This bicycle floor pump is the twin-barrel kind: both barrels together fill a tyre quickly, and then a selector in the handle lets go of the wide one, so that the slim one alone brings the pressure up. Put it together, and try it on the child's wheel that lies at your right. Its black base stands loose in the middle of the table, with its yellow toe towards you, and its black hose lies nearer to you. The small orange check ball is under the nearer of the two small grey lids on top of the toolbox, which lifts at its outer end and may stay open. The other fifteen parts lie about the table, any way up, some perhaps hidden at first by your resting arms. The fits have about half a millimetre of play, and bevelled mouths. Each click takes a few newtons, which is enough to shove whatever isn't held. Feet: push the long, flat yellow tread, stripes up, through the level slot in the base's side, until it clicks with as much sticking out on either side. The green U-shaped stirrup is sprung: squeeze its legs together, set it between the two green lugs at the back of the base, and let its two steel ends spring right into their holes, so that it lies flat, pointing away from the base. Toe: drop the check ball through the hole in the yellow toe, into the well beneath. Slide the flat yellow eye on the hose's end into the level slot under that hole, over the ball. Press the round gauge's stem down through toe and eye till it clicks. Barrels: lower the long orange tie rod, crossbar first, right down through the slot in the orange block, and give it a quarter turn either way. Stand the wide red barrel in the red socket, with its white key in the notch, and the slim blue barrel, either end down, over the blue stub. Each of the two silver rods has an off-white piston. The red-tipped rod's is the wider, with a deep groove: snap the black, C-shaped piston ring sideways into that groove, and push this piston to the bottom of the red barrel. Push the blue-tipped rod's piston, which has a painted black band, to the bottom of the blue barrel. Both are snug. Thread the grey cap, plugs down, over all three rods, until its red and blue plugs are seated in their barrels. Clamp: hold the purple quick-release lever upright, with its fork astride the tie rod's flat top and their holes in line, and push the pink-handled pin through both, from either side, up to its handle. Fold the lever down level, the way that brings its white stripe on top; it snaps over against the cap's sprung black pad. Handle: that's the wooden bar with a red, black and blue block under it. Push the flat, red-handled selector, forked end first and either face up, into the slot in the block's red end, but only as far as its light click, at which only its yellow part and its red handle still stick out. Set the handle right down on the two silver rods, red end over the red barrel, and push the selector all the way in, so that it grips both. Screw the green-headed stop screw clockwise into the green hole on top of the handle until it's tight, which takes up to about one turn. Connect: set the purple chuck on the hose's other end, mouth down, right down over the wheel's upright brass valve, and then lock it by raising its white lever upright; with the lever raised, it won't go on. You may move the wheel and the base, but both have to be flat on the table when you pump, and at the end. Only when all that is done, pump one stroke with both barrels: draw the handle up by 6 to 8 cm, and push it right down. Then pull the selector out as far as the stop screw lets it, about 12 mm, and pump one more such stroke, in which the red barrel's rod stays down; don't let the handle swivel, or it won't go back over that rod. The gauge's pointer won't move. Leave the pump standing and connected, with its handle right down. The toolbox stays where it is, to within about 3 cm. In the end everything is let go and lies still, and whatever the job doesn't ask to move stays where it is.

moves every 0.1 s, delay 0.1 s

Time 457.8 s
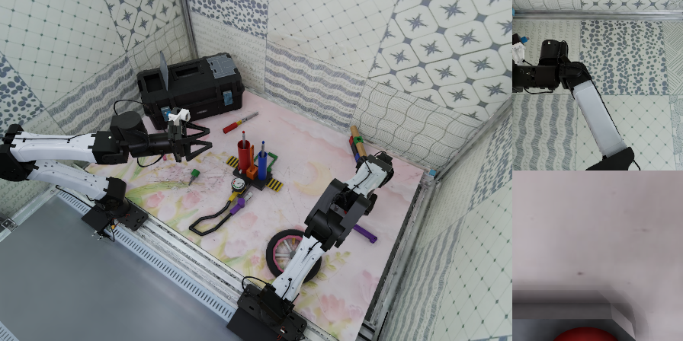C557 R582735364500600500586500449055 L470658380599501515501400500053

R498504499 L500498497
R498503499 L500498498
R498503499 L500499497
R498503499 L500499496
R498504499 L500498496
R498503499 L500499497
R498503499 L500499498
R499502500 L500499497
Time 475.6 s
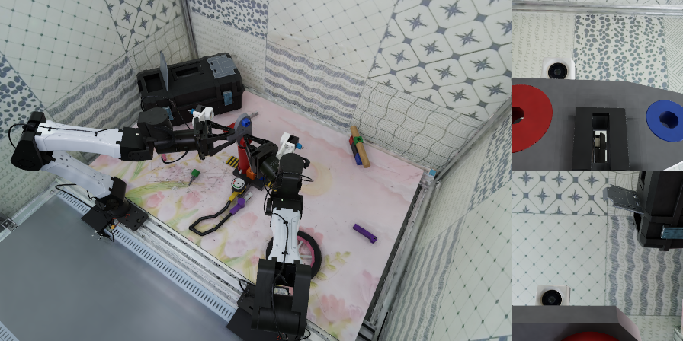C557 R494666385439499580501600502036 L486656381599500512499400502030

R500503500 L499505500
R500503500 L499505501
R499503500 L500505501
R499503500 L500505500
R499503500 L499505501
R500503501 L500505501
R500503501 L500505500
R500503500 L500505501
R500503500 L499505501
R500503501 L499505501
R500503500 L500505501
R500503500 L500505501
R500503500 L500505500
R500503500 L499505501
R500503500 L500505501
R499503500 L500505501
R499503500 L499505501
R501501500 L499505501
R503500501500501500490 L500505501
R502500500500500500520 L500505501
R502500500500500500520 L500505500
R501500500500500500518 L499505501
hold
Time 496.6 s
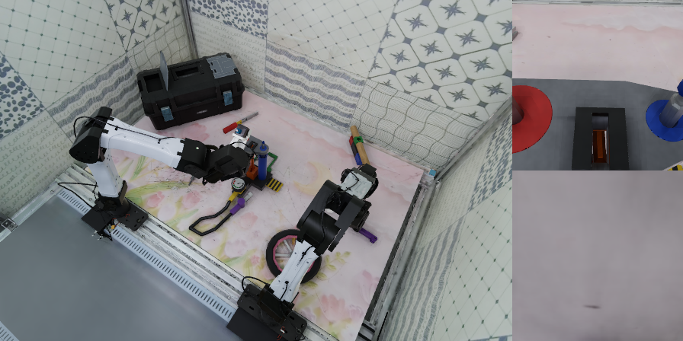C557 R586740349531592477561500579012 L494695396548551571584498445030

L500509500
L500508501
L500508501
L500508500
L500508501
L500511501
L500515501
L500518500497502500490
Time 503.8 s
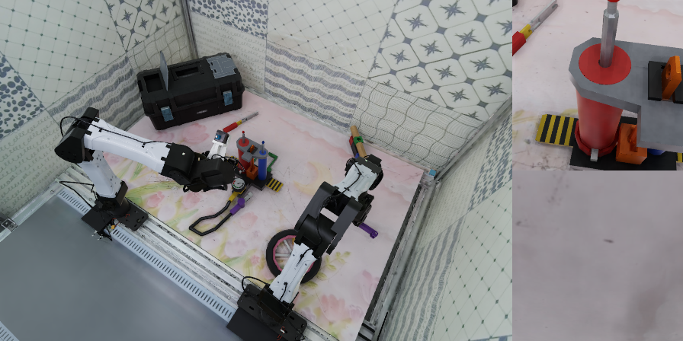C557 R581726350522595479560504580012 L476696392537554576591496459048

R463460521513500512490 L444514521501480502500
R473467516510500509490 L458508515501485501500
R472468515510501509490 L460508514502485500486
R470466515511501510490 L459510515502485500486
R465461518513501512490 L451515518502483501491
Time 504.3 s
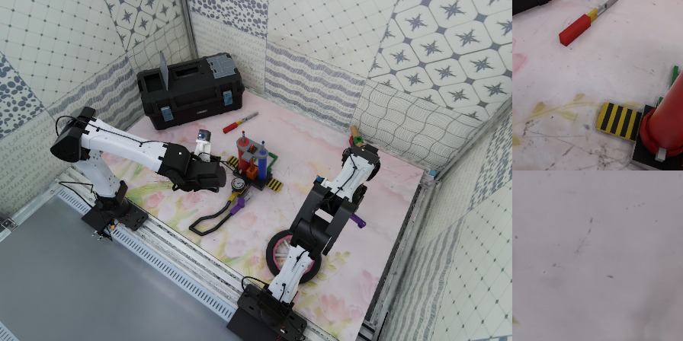C557 R571720356508599488559505580012 L462702397521556580597496477035

R473464516512501508490 L461510514502487501500
R471464516512501509490 L462509513502487500500
R468464516512501510490 L461510513502487500500
R464462519513500512490 L453515516502485501500
R471465516512500509490 L463510513503488502500
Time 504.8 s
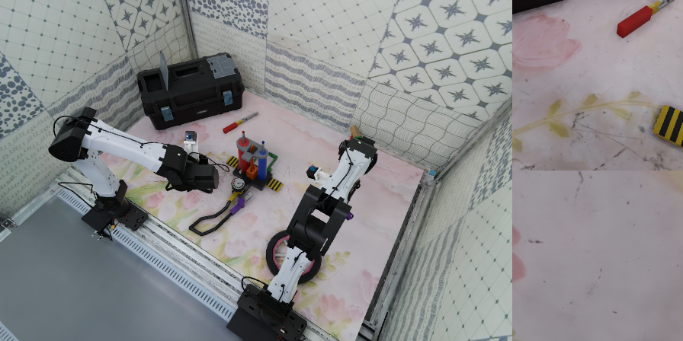C557 R561713361495600498559505581012 L449710402506557582600497494035

R470464515512501509490 L464510512502488501500
R468463515512501511490 L462512512502487501500
R463459519514501512490 L453518515502485502500
R471464515512501509490 L464511510502489502500
R469463515513501510490 L465510510501489501500
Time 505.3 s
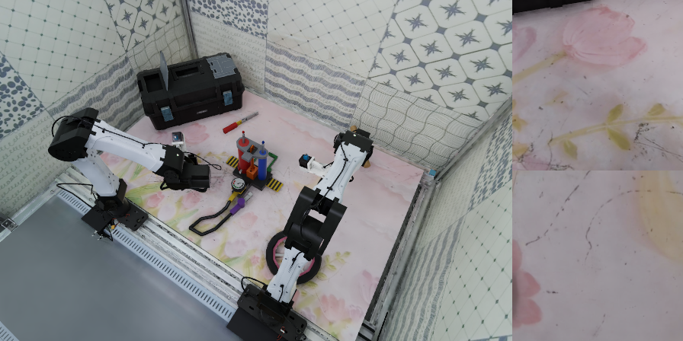C557 R551707367482598507558504582012 L435717407492557582599499511035

R468462515513501512490 L464512510501488500500
R463458519514501513490 L455518513501486502500
R470462515512500510490 L467513508500489501500
R468462515513501511490 L469513508500490500500
R466461514513501512490 L468515509500489499500
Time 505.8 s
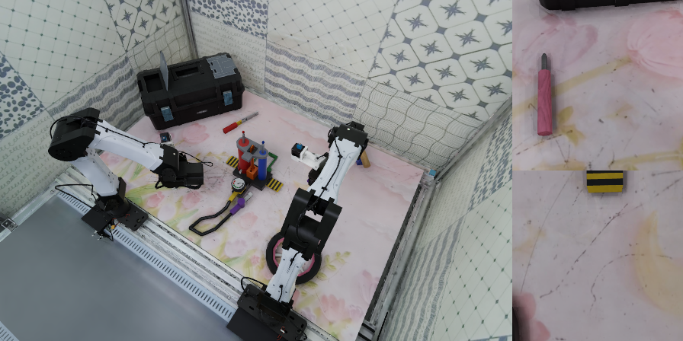C557 R542701372470594516557505582012 L425722411480556580597499524035

R462457517515501514490 L458520511499486501500
R469461514513500510490 L469514507499490501500
R467458515514501512490 L484507502500495500500
R464456517515501513490 L494502499
R462455518515501514490 L494501498
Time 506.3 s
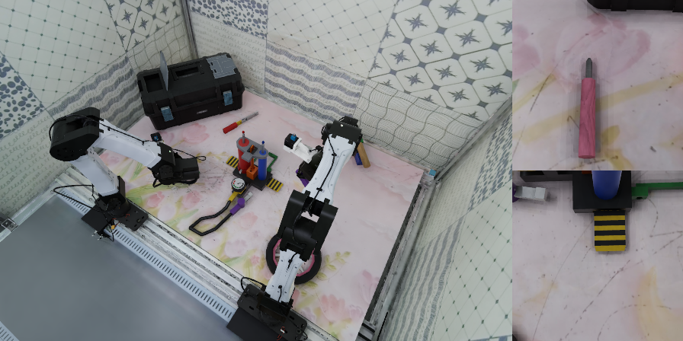C557 R532694377457587524557506582012 L416727414471556577593499536035

R459452521517500515490 L493501497
R459450523519500516490 L492501497
R462451522519501515490 L492501497
R461449522519501516490 L492501497
R459449522519500517490 L491501497
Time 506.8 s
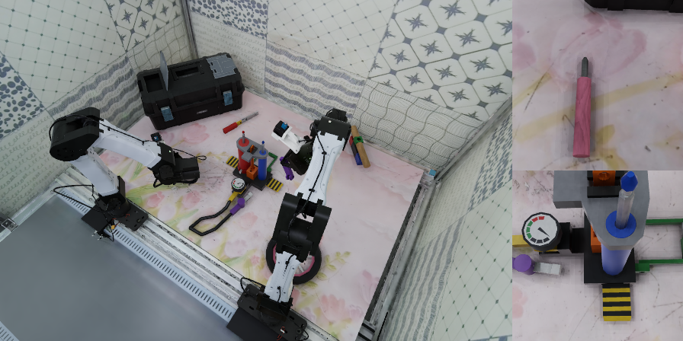C557 R519685383444576534556505583012 L416727415471556578593498536035

R460453519517500517490 L491501497
R459454519517500517490 L491501497
R461454519517500517490 L491500497
R463453518517500516490 L491500497
R473457514515499513490 L493500497
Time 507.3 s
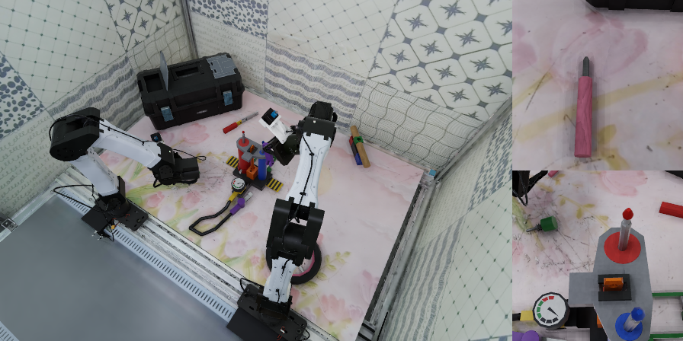C557 R505677390432560543556505583012 L416727414471556577593498536035

R477459512514499512490 L493499497
R480461510514499510490 L493499497
R479463508513499509490 L493499497
R480463506513499508490 L493499497
R482463505513499507490 L493499497
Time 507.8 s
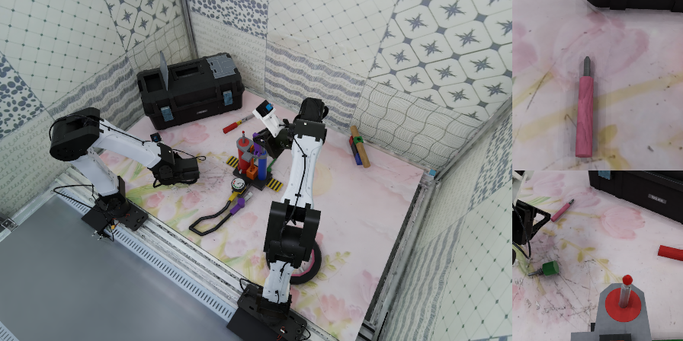C557 R499673394427550547557505582012 L415727414471556577593498536035

R485465503512498507490 L494499498
R486466503512498506490 L496500498
R486467502511498506490 L498500499
R486468501511498505490
R487468500511498505490
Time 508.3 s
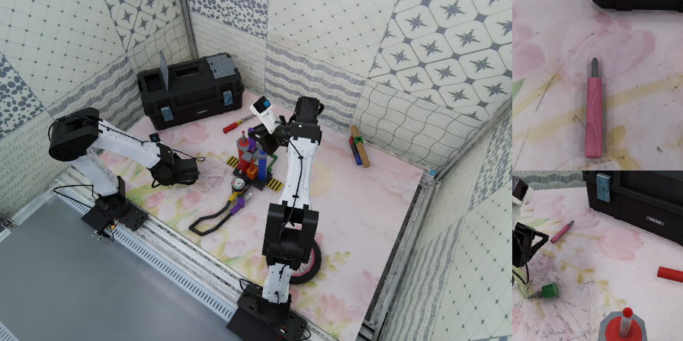C557 R496671397425545549557506582012 L414727414470556577593499537035

R489468499511498504490
R492470497510498503490
R493471497510498502490
R493472496509497502490
R493473496509497502490
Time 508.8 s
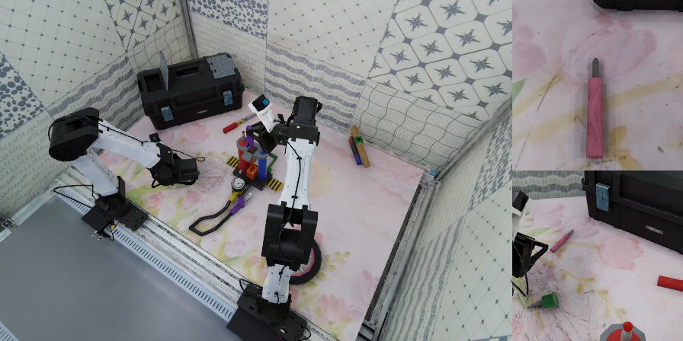C557 R495669397425543550557505582012 L414727414470556577593500536035

R493473495509497501490
R493473496509498501490
R493473496509498501490
R493473496509498501490
R493473496509498501490
R493473496509498501490
R494476496508498501490
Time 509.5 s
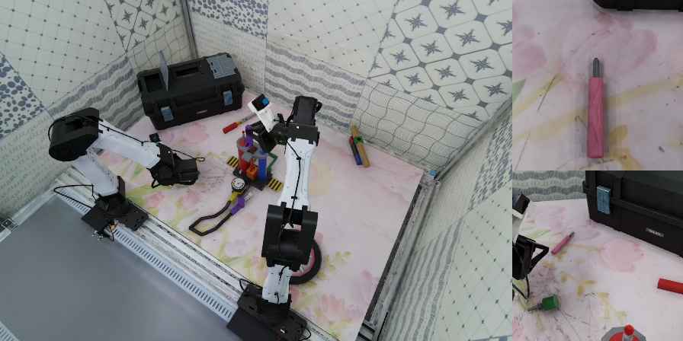C557 R494667397424541551557503582012 L414727414470556577593500536035

R496483498506498501490
R499492500503499501490
R500497502
R500498502
R501499502
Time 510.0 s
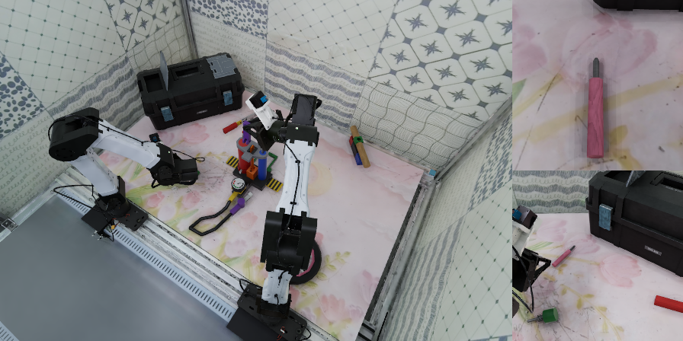C557 R493663396423538551556500583012 L414727414470556577593500536035

R501499502
R501499502
R501499502
hold
R501499502
R501499502
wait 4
R501502501
R501502501
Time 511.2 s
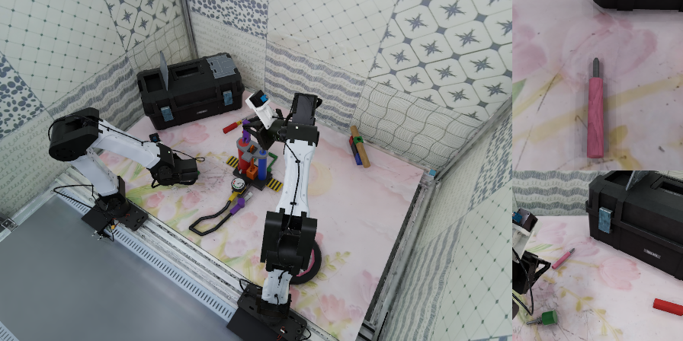C557 R493662396423537552555499583012 L414727414470556577593500536035

R501502501
R501502501 L497511508
R501502501 L494520514
R501503501 L494525518
R501503501 L501522519
R500503501 L508516519502503497500
R500503501 L509512518502503496500
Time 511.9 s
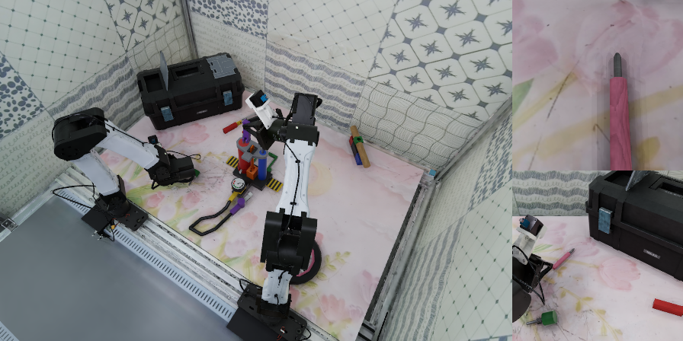C557 R493662396423537552555499583012 L409735418467557576593503538035

R500503501 L507509516502502496500
R501503501 L507507515502502497500
R501503501 L506506513502502498500
R500503501 L506504510
R500503501 L505504510
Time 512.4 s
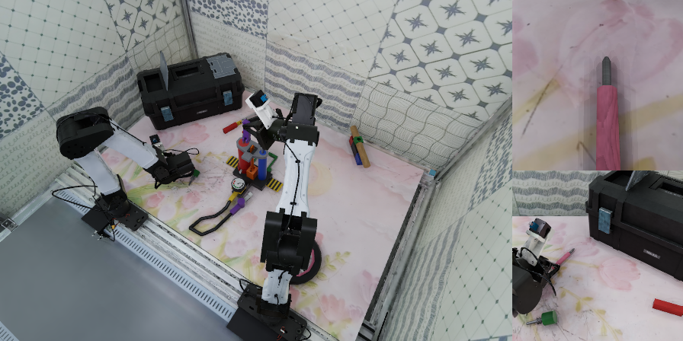C557 R493662396423537552555499583012 L409738421469557577593501536035

R500503501 L504504511
R501503501 L502505511
R501503501 L503503509
R500503501 L504501507
R500503500 L504501505
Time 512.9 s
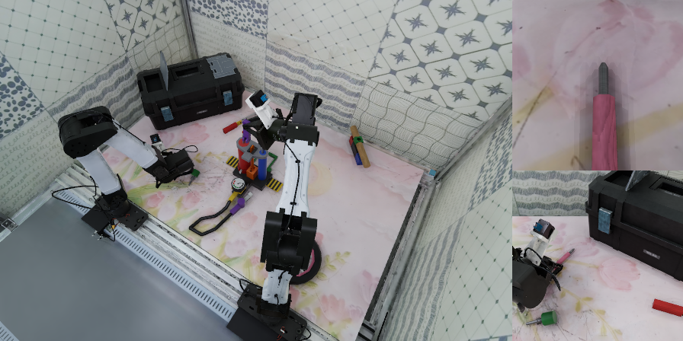C557 R493662396423537552555499583012 L409739423470556577593501536035

R500503501 L503501504
R500503501 L503501504
R501503501 L502501503
R501503501 L502501503
R500503501 L502501503
R500503501 L502501503
R500503501 L502501503
R501503501 L502501503
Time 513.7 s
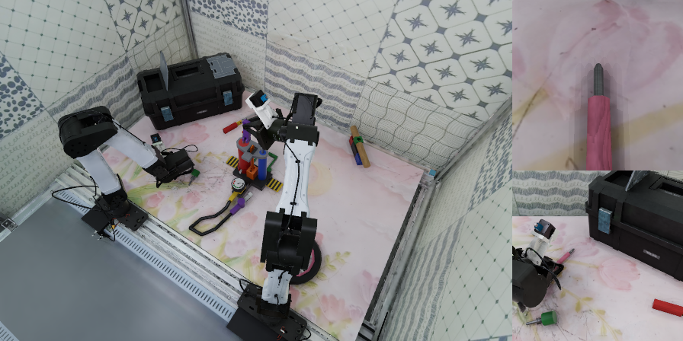C557 R493662396423537552555499583012 L409739424470556577593500536035

R501503501 L502501502
R500503501
R500503500
R500503501
R500503501
R501503501
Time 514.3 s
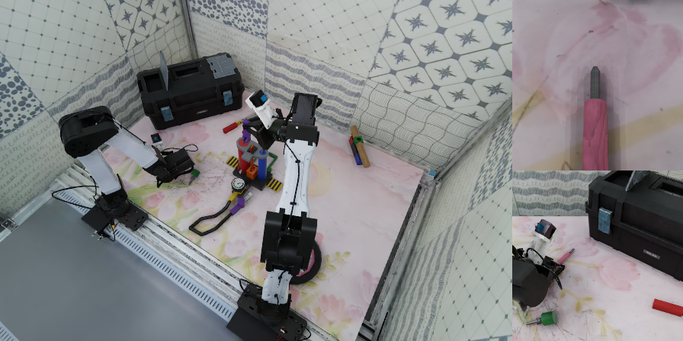C557 R493662396423537552555499583012 L410739424470556578593500536035

R501503501
R501503501
R500503500
R500503500
R500503500
R500503501
R500503501
R501503501
R501503501 L501501500499500499465
R500503500 L501501500499500499465
R500503500 L501501500499500499486
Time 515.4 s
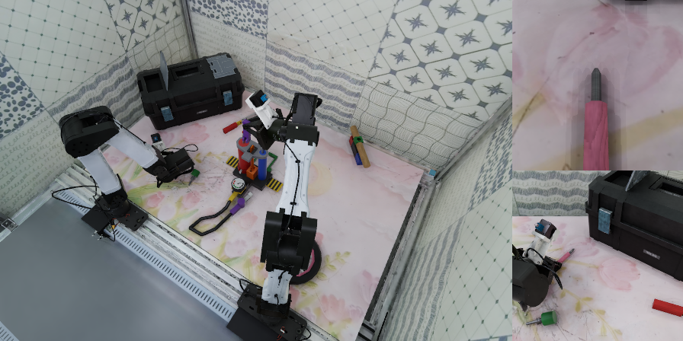C557 R493662396423537552555499583012 L409739425470555578593500536011

R500503501 L502501500499500499490
R501503501 L502501500499500499490
R500503501 L502501500499500499490
R500503501
R500503501
R501503501
R501503501
R500503501
R500503500
R500503500
R500502500
R501502500
R501503500
R500503500
R500502500
R500502500
R500503500
R500503500
R500503500
R500502500
R501503500
R500503500
R500503500
R500503500
R503504503 L499485499
R506506506 L499470499
R506506507 L499465499
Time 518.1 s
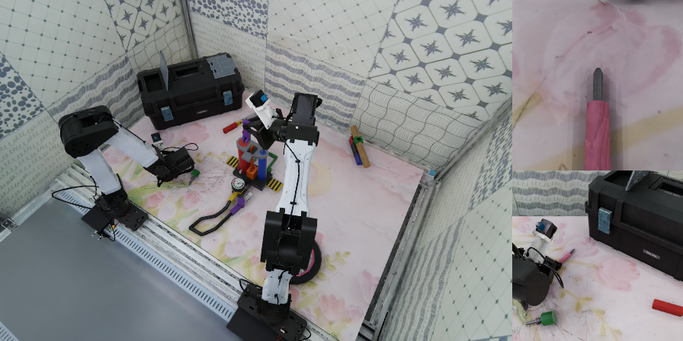C557 R493662397423537551555500583012 L410738424472559576593499536011

R506506508 L496463501503499502490
R507504507 L492467500503499506490
R507504507501500499490 L496470499504506507490
R506506507 L503469500506513507490
R504509505 L509471500508520507490
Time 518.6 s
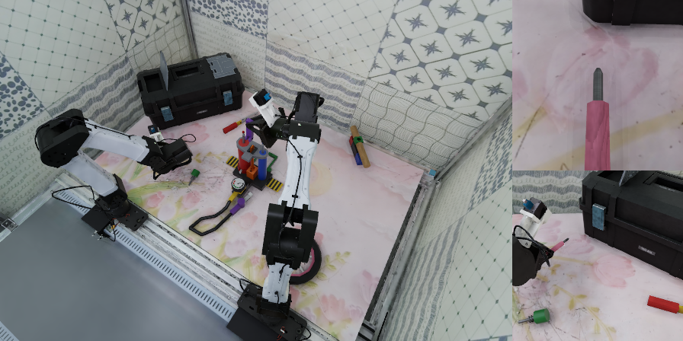C557 R496665400423538552556500583012 L412727424477560577595497531011

R503510505 L511477500508523509490
R503510503 L514480501509524509490
R502512502 L518479502510525508490
R502516500 L519477503510525506490
R501519500 L520476504510525505490
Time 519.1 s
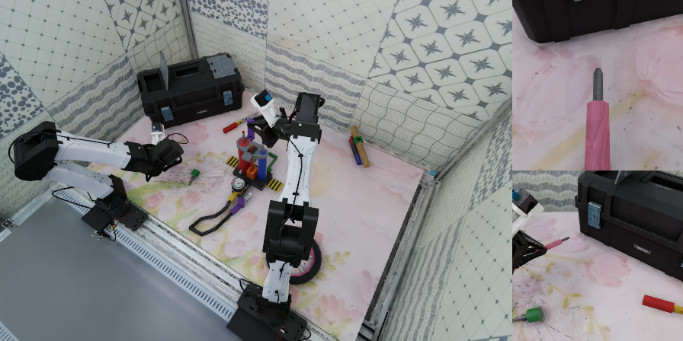C557 R496667402423538552556499583012 L418722422499556583600501500011

R501515499 L521475504510525505490
R501510499 L521476503511525505490
R501506499 L520477503511525504490
R501506499 L520477503511525504490
R501506498 L521476503510525503490
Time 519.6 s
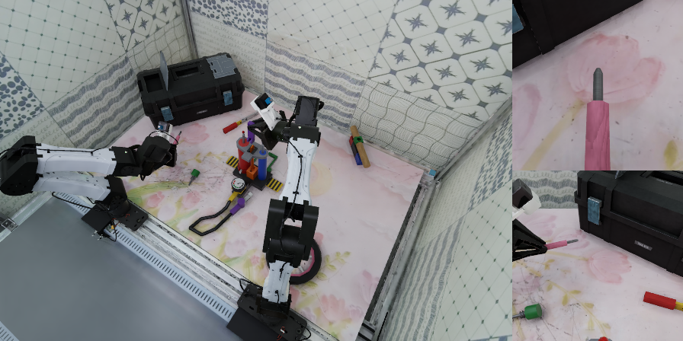C557 R496669402423538552556499583012 L425717421525553581594506467011

R501507498 L522475502510525503490
R501507498 L522476501511526502490
R501507498 L523475500511526502490
R500507498 L524474500511526501490
R500507498 L525472499511527500490
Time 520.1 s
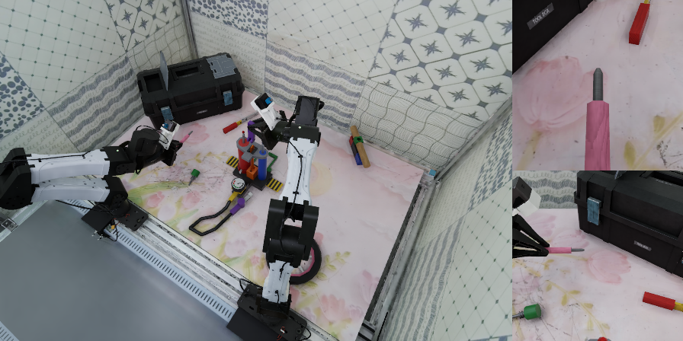C557 R497669402423537552556499583012 L432714420548553570578511439011

R500506498 L526468501512527499490
R500504499 L528462502513527498490
R500504498 L529461501514528497490
R500504498 L528463500513528498490
R500504498 L526466500513528498490
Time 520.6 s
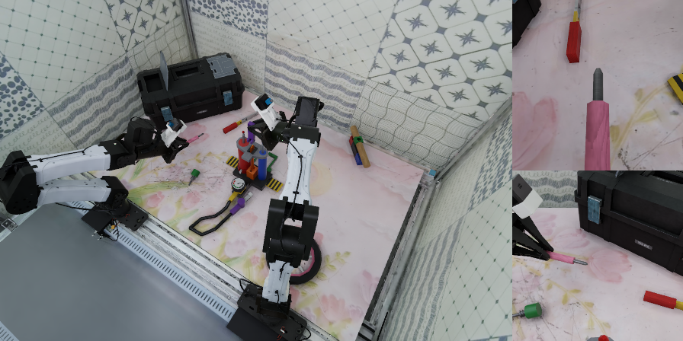C557 R497670402423538552556499583012 L440710419567553552554514417011

R500504498 L526465500513528498490
R500504498 L525467498513528499490
R500503499 L524470497513528499490
L522471497513528499490
L521473497512527500490
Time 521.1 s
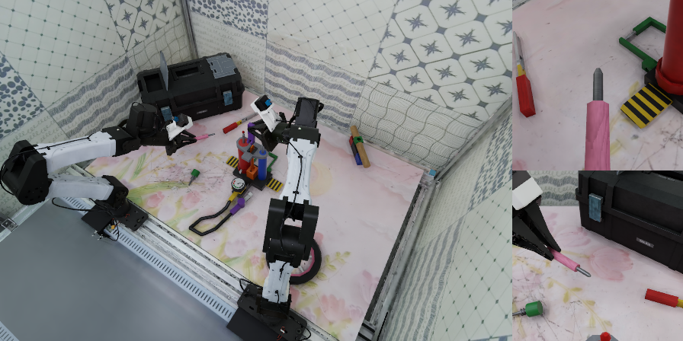C557 R496671401423538552556499583012 L449702417582550529523518404011

L521474497512527500490
L520475496512528500490
L519478496511527500490
L518479495511527500490
L517480494511528500490
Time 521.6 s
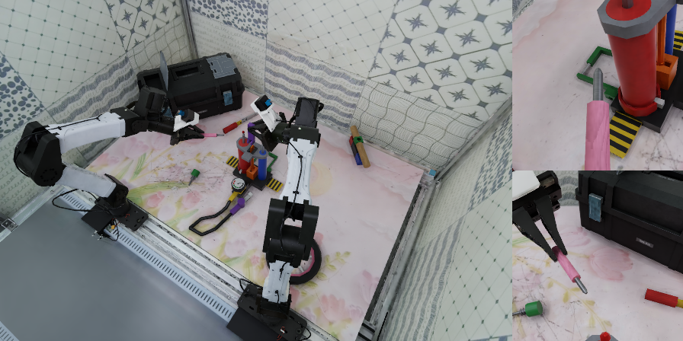C557 R497671401423538552556499583012 L458695416586550503490523403011

L517481493510528500490
L517483492510528501490
L516485490509528501490
L518490490508524501490
L518496489507520501490
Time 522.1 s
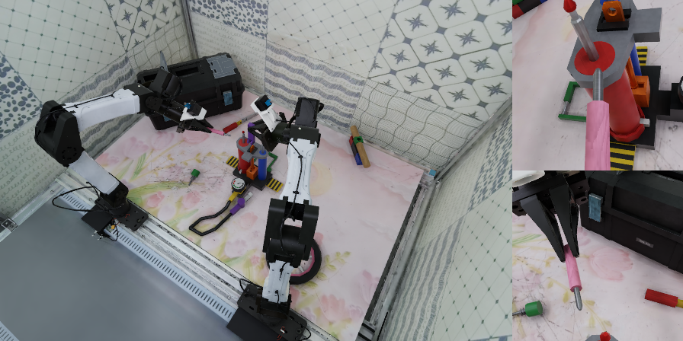C557 R497671401423538552556499583012 L466689416583552479459529413011

L517500490505515501490
L511499494505510500490
L510499498505506499490
L510498500504503498490
L512499501504502498490
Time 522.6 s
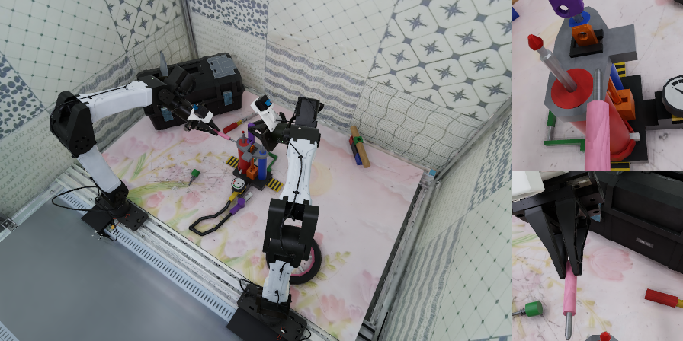C557 R497671401423538552556499583012 L470691413578554469448529420011

L513499503504501498490
L514497505505500497490
L514497506505500497490
L513496507505499497490
L510496507505499498490
